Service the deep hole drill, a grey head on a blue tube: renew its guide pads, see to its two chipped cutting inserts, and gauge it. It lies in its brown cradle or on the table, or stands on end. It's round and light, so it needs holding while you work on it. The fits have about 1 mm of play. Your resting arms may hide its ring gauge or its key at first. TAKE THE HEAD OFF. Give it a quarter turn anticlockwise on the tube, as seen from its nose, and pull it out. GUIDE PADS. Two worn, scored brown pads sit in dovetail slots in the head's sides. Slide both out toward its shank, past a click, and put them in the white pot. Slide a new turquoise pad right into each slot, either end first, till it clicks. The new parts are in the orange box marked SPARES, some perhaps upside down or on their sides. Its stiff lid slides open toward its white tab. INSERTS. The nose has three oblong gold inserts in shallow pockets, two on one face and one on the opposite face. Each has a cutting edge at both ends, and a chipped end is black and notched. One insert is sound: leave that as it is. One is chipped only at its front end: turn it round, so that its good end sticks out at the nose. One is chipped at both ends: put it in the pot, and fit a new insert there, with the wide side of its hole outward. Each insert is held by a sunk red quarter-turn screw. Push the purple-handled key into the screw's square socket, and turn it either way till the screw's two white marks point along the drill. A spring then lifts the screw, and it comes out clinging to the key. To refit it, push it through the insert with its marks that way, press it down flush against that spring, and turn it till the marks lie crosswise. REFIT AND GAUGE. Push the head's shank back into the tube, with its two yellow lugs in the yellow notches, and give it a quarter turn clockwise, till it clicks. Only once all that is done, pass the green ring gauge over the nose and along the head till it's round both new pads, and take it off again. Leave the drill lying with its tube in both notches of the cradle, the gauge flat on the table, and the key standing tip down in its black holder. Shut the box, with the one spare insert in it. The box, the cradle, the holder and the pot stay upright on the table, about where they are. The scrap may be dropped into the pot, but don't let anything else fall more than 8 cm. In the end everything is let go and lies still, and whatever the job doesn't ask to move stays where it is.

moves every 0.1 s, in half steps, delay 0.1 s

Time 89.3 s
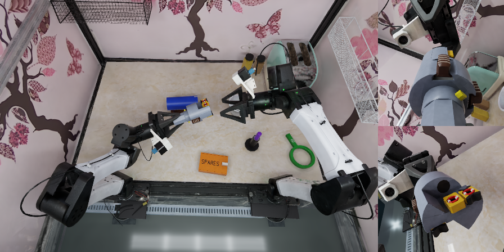C562 R527644345406533505523552582094 L492653340594477526529592475034

R498524524465552482500 L480546507439500490490
R499524522465554482500 L488548507439498490490
R500526524465554480500 L491550511439496490490
R503528522465554480500 L499554518437492490490
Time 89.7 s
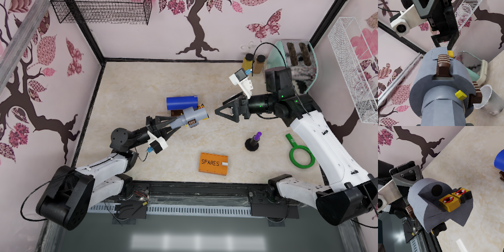C562 R526646345411543517543562566094 L489658339593480531533582453034

R507526522467554480500 L505560522434490492490
R509522521467556480500 L517562521432488492490
R509516519469556482500 L523566522432486492490
R511510521471556482500 L531568522432484494490
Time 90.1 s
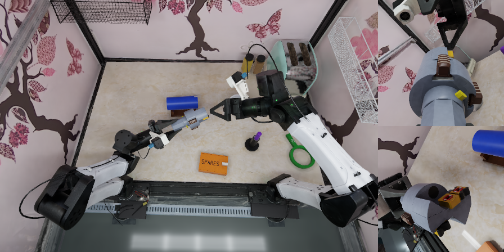C562 R525651345421555525561567543094 L491664340592484537538565434034

R511512521471556482500 L532570524434482494490
R511514521469556480500 L540568527436480492490
R511520521467556480500 L548564527438478492490
R513524521467556480500 L558550526447476488490
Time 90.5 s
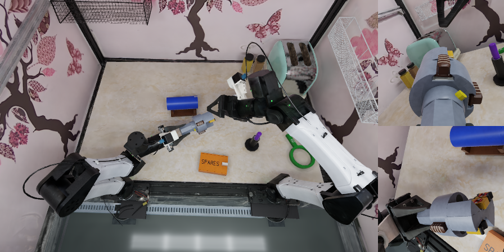C562 R524652345431565532572567518094 L498675340590497544541541419034

R515524519467556478500 L564524528455476483490
R515522515469556478500 L554502532469478482490
R513520513469556478500 L538488531479480481490
R517522511469556478500 L519476523489484483490
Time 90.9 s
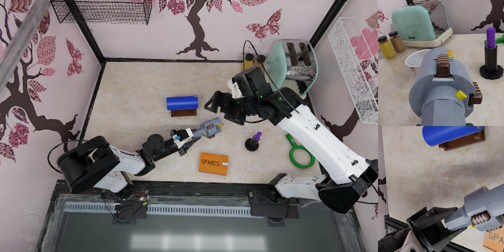C562 R523654346445577532579561490094 L508685341586510550547521414034

R517524511469554478500 L511474517497490486490
R517524511469554478500 L507476512501494488490
R518524507470554476500 L507478509501496490490
R518524505472552476500 L508478507503500490490
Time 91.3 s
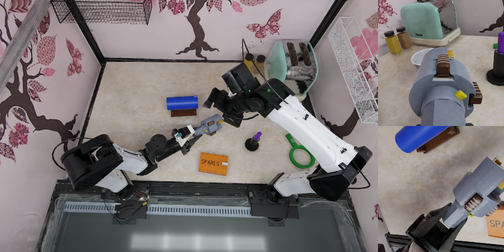C562 R522656347458586529578551463094 L509685343583510555553516417034

R518524503470552476500 L510478505503500490490
R520524503470552474500 L508480505503502492490
R520524501470552474500 L506484502502502494490
R520526497470550472500 L502490500
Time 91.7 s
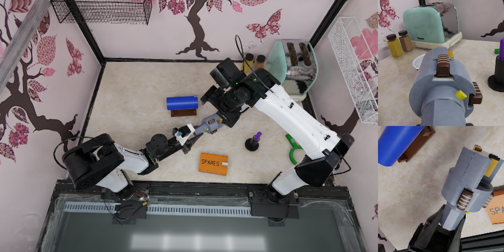C562 R521658348470593522571537440094 L510683344583507555554515417034

R522526495470548472500
R522528495474542474500
R522532495477536476500
R522526493485526479500
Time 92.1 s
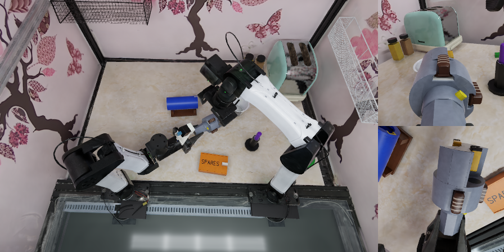C562 R520661348480597512559522422094 L510682344583505555554515417034

R520524497491518481500
R516522501497510484500
R514524503499508486500
R514524503499506484500
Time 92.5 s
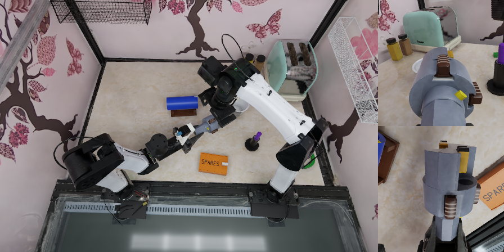C562 R520663348483598508553516417094 L510682344584505555554515417034

R514524503499504484500
R514522505499502486500
R514514503501502486500
R516510501503502488500
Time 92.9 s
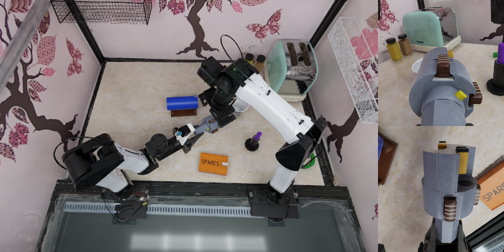C562 R520663348484598507552515416094 L510682344584505555553515417034

R516508501503502488500
R516510501503502488500
R516510501503502488500
R516510501503502488500
R516510501503502488500
R516510501503502488500
R514508501503502490500
R510504501503502492500
R508502501500502494500
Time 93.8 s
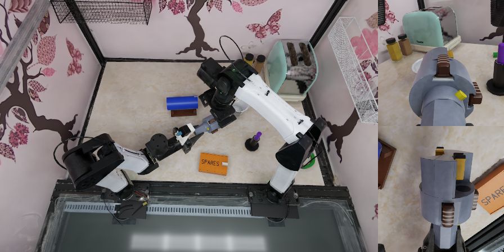C562 R521665348487599508552514416094 L510682344584505555553515417034

R506500498
hold
hold
hold
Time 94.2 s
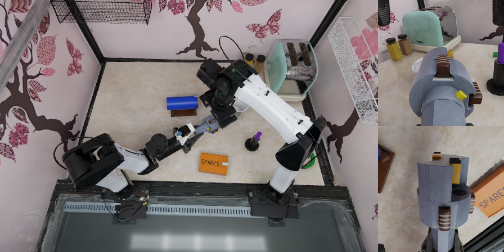C562 R523665348490599509552513416094 L510682344584505555553515417034

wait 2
R496498502
R496498502
R496498502
hold
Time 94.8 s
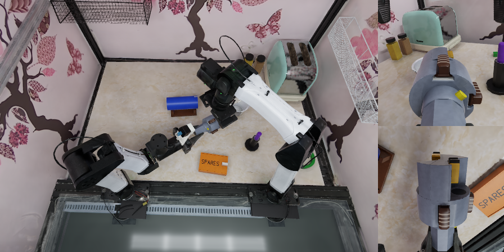C562 R523664348490599509552513416094 L510682344584506555553515417034

hold
hold
hold
hold
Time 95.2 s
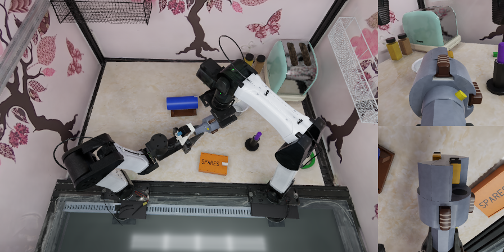C562 R522665348490599508552513416094 L510682344584506555553515417034

hold
R504502504500502502460
R510506507500504502460
R510514507498504504460
R510520505498502506473
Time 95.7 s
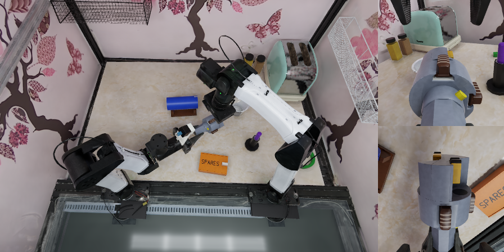C562 R522665348490599508552512415050 L510682344584506555553515417034

R508524503497502508482
R504522504501502508495
R500518504503500508500
R498514506505500508500
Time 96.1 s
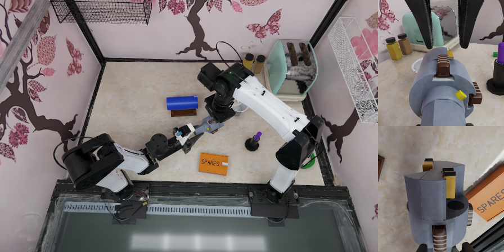C562 R523671348491599504551509414028 L510682344584506555553515417034

R498506506505500508500
R498504506507500509500
R500502506507500509500
R502500502506500506500
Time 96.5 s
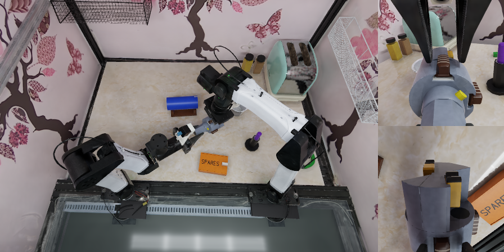C562 R523674349490599505550509414028 L510682344584506555553515417034

R502498502506500506500
R502498502506500506500
R502500502504500506500
R502498500504500506500
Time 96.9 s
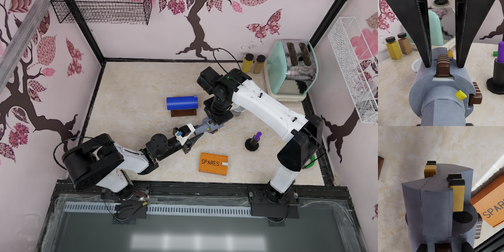C562 R522676349489599506550510414028 L510682344584506555553515417034

R498496496504498504500
R495496492504496504500
R496494494504496504500 L500496500
R498494496504496504500
R498494496504498504500 L500496500
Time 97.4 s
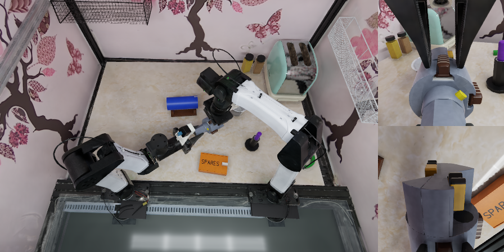C562 R522676349489599506551511414028 L510683344584507555553515417034

R500494496504498504500 L500496500
R500494496504498504500 L500496500
R500494496504498504500 L502496500
R500494496 L502496500
R500494498
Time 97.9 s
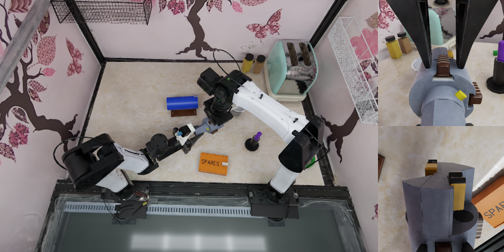C562 R522676349488599507551512415028 L510682344584506555553515417034

hold
hold
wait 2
R500502498498498500495
R500502498498498500495
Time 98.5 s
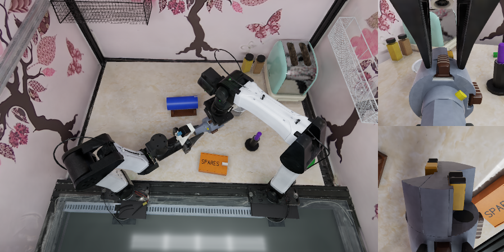C562 R522675348487599508551513415027 L510682344584505555553515417034

R500502498498500500494
R502502500500500500494
R502502500500500500494
R502502500500500500494
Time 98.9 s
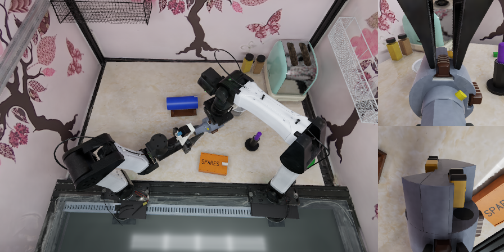C562 R522675348486599507552513415018 L510682344584505555553515417034

R502500500500500500494
R502500500500502500495
R502498500500502500495
R502500500500502500495
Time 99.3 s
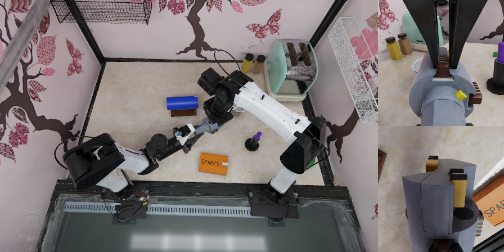C562 R522675348486599507552513415011 L510682344584506555553515417034

R502498500500502500495
R502500500500502500495
R500498500500500500507
R498498498
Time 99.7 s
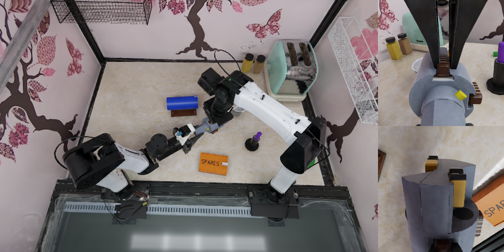C562 R522675348486599507552513415011 L510682344584506555553515417034

R494498498
R492498495498500502500
R488498493498498504500
R485496491
R478490493500498506500
R472484492501498508500
R469484490499498508500
R465484488499498508500
